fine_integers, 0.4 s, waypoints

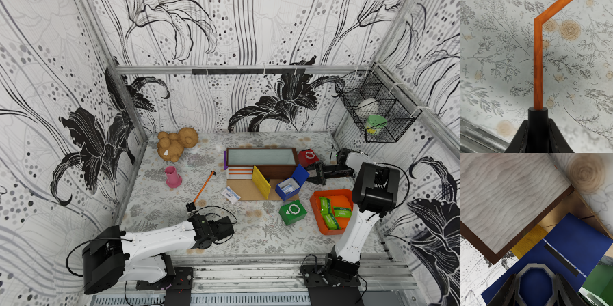R 388 -277 108, 21 85 -49, -68 -23 -69, 42. L 147 189 79, 44 22 -87, 41 -91 -2, 17. Camera -146 69 908, 64 -1 -77, -2 -100 0
38838,-27739,10758,-18797,9070,2525,4191,14732,18895,7920,-28606,-6045,-7461,1656

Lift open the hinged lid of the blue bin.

38596,-27799,10774,-18723,9076,2675,3703,14737,18870,7935,-28627,-6004,-7422,0
